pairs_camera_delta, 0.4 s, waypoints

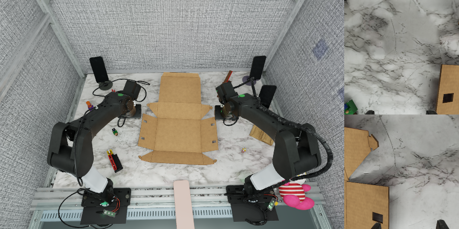R 244 6 896, 6 17 98, 100 0 -6, 45. L -195 0 900, -9 18 98, 100 1 9, 45. Camera 856, 0 -55 -84

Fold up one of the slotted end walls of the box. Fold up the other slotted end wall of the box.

R: position x=-22 y=+34 z=-5 rotation rx=-16.2 ry=-1.4 rz=+2.3 grip=-1 | L: position x=+33 y=+26 z=-1 rotation rx=-16.2 ry=+3.5 rz=+0.4 grip=-1
